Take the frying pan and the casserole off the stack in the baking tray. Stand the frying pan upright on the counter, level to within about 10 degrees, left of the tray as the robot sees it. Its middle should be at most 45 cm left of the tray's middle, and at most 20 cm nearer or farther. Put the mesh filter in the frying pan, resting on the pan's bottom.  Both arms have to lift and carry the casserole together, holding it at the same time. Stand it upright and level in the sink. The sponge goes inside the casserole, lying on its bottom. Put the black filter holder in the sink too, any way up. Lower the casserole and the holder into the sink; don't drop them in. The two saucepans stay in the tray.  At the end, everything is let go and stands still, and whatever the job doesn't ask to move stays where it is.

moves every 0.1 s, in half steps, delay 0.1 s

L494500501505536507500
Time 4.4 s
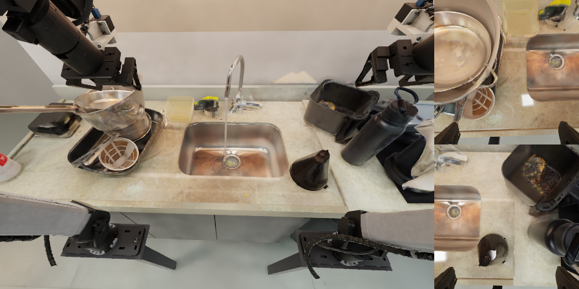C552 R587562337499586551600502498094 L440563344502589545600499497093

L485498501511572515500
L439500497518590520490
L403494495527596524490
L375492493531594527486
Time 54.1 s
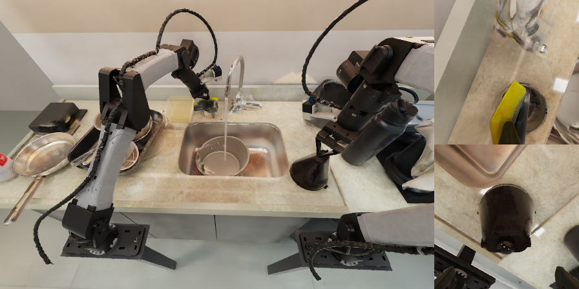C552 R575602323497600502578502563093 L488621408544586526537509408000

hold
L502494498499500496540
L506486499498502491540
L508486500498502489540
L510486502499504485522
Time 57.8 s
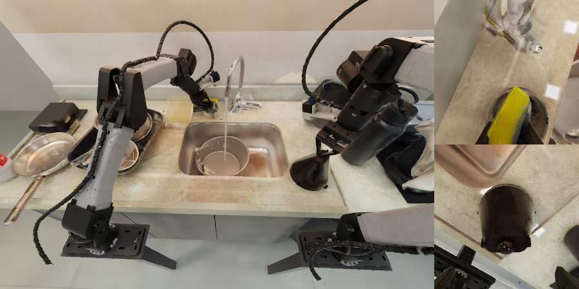C552 R575602323497600502578502563093 L489627406553582521536501407030

L500436500509500498490
L502440502509500498490
L502444502509500498490
L502448502509500498490
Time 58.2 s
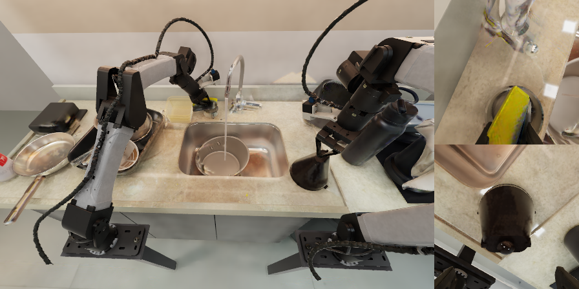C552 R575602323497600502578502563093 L489625406552583520536500407030

L501448504509500498490
L503452505509500498490
L503466505507500497490
L502484502
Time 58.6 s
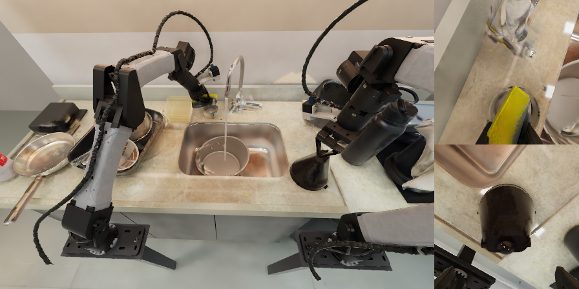C552 R575602323497600502578502563093 L489618406553581523536503407030

hold
L500512500
L500512500
L500512500
L500512500
L500512500
L500512500
L500512500
L500512500
L500510500
L501500484504496499490
L503490468509494496490
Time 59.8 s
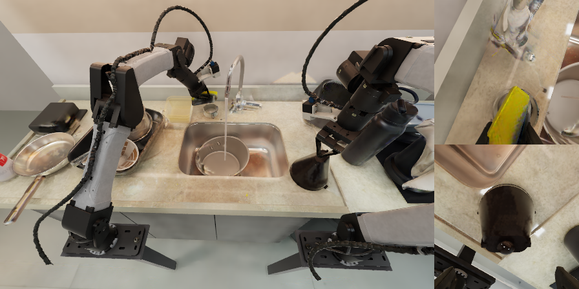C552 R575602323497600502578502563093 L489618406554581524536503407030

L496482425505494497490
L493448408509494496490
L497428403516492493490
L498428405518492494490
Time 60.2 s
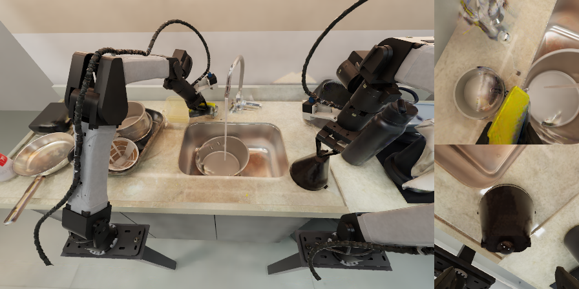C552 R575602323497600502578502563093 L486620389553582520539498408030

L505454411520492492490
L510482416520492492490
L519532432515494495490
L527564453513494497490
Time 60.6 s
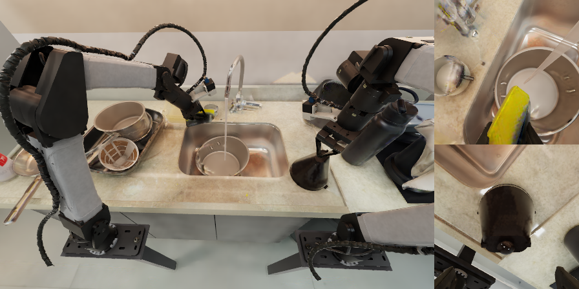C552 R575602323497600502578502563093 L487617373555580524540500409030

L530588476513494497490
L530600486513494497490
L532610493511492496490
L536622494507492497490
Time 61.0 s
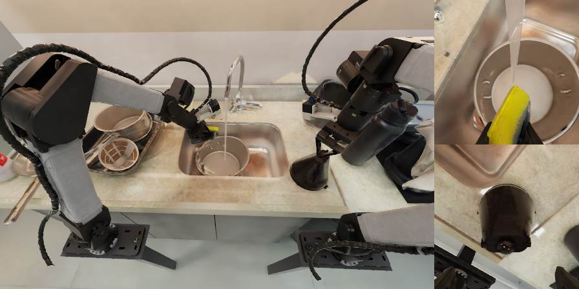C552 R575602323497600502578502563093 L491631364555579525541501409030

L544626493504492501490
L554626497504492501490
L565622502504494501490
L574618506504496499490
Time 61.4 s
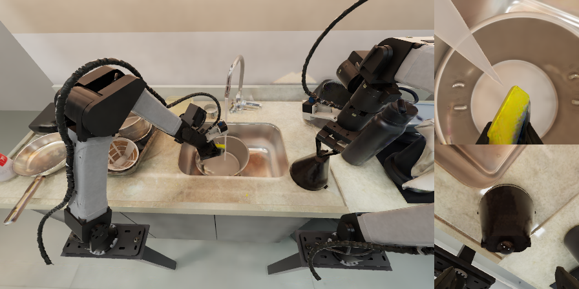C552 R575602323497600502578502563093 L498654360553581522542498409030

L568592519509498498490
L556570525511498496490
L530554521509496498490
L511552515506496499490
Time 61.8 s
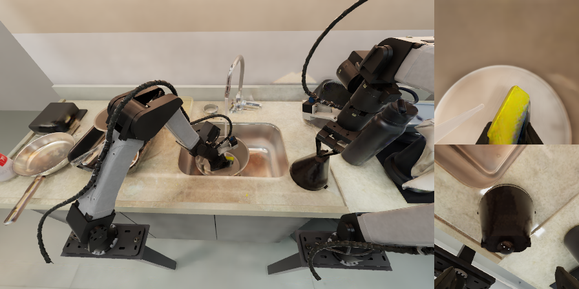C552 R575602323497600502578502563093 L508671359553582521540497409030

L500536510506496501490
L497522505
L497510503503498503527
L494512499501500504527
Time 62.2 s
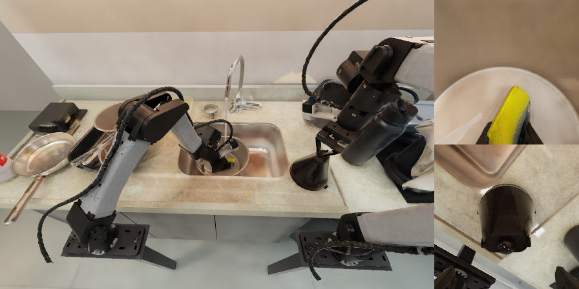C552 R575602323497600502578502563093 L508675360554581522541497409032

L477484501501492504523
L463454502501484504500
L436418494501462506500
L418384498505444507500
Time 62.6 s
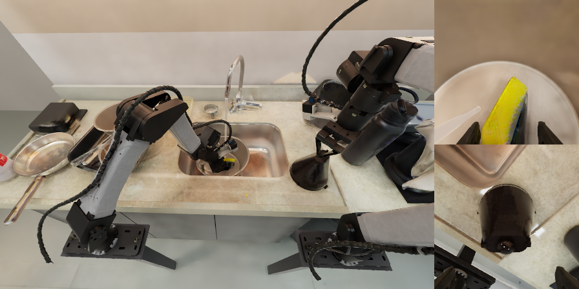C552 R575602323497600502578502563093 L505673357551583522546496411055

L401366486506422510494
L388370469506410511494
L376380448503400515494
L373386437502398517500
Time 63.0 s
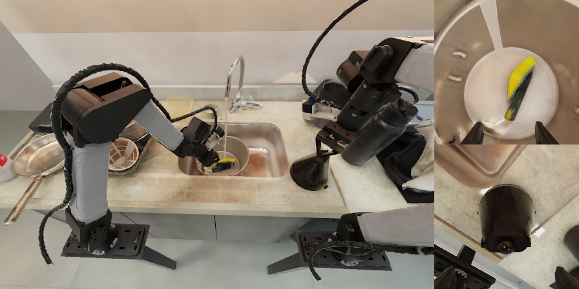C552 R575602323497600502578502563093 L491650353537583541575499434049

L374382440506394518495
L365380442509392516500
L361382443509392514495
L358388440509394514500
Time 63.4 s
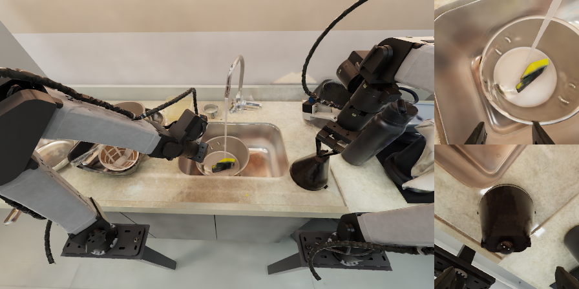C552 R575602323497600502578502563093 L481629347517582555595501469044

L354398439512396513500
L354400439514398511500
L333422431516400512500
L318440423514402511500
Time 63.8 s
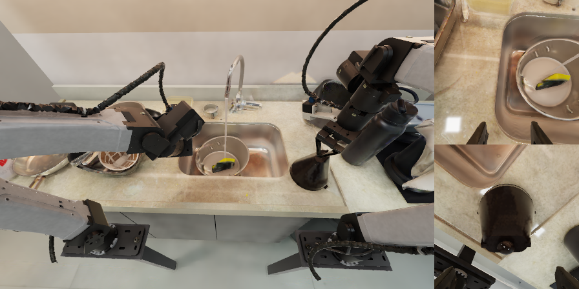C552 R575602323497600502578502563093 L462611338488580559598499521042

L306460414513406515500
L298474411511410517500
L302488415511414517500
L308496423511418515500
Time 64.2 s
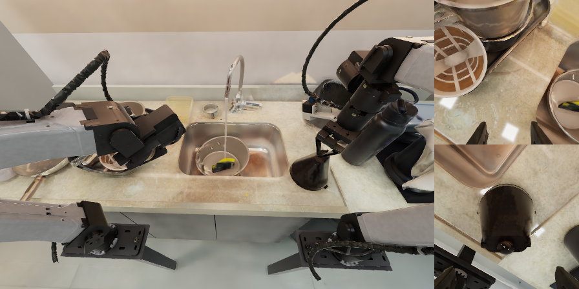C552 R575602323497600502578502563093 L441606329468578553582495557042

L346506437509438516484
L381514447504456517484
L424512465500476520491
L452504477498488518500
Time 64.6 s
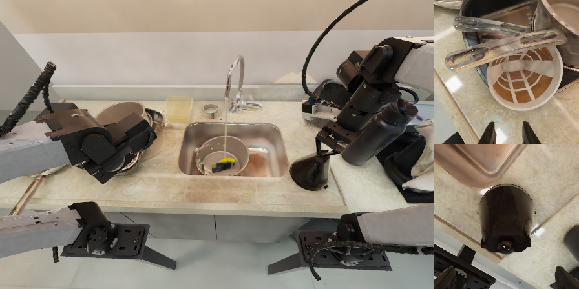C552 R575602323497600502578502563093 L421608320452577542559493581027

L466498486500496518500
L470496489500498518500
L470496489498500518500
L470496489498500518500
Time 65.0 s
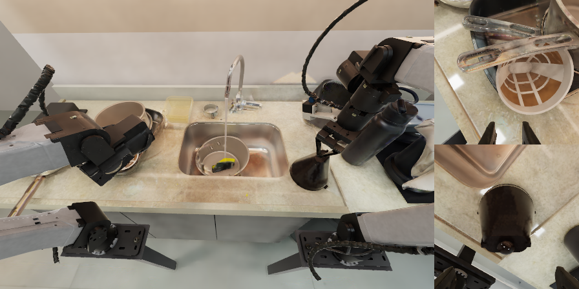C552 R575602323497600502578502563093 L419608319451577540556493582026

L474496490499500516500
L481496494499500512500
L488496497500500508500
L496498499
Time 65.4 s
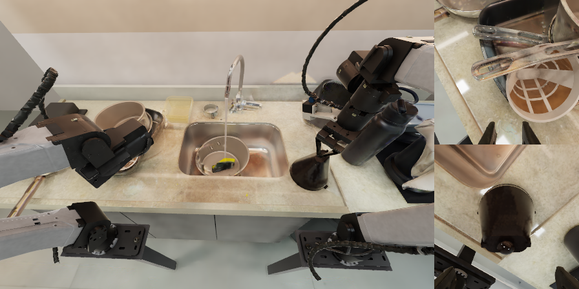C552 R575602323497600502578502563093 L416608318445574540556497583026

hold
hold
hold
hold
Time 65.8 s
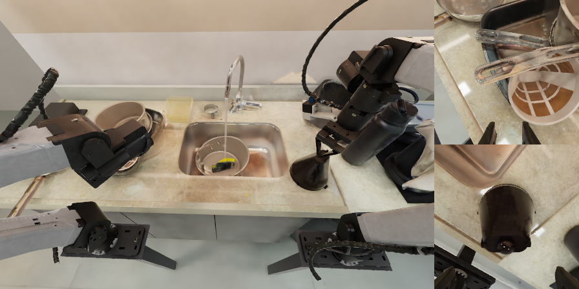C552 R575602323497600502578502563093 L415608318444573540556498583026

R500524510506498499500 L498502536497508497500
R500546520510496500500 L494502574495514497500
R501564515508496500500 L480502580495514497500
R502568509506496499500 L480498571497518495500
R502562502502498500500 L475496550501512494500
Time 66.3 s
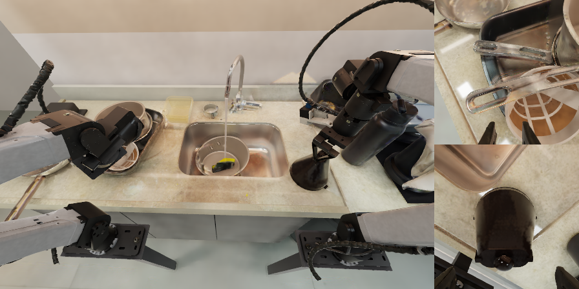C552 R575608324497600503578501563093 L410608324442573536554501584026

R501558494498498500500 L468496532504504493500
R499542496 L480496524510502494500
R498528498 L496494526514502493500
R500516500500498500464 L516512520512506492500
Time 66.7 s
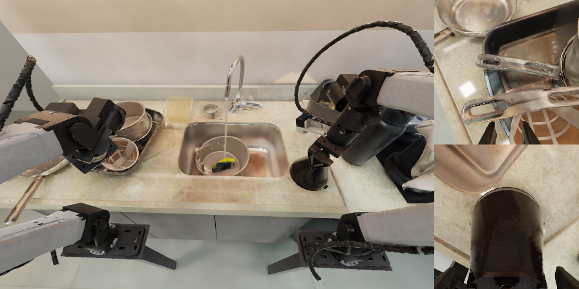C552 R575615323497600502577501563093 L403608326442574535553501585026

R500512498500498500464 L528530514512506492500
R501512496498498500480 L529548508508508493500
R501512494498498500489 L527550508508510493500
R501512484494498501489 L511546505507504495500
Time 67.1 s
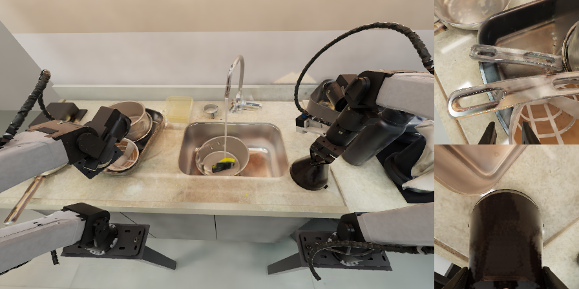C552 R575615324497600503577501563068 L405614325443574536555502583026

R501512476490498500489 L502542500505500495500
R497498475490498500490 L502524509507500495500
R497484477490498500490 L507508516510500494500
R495466487494498501490 L508500520510500494474
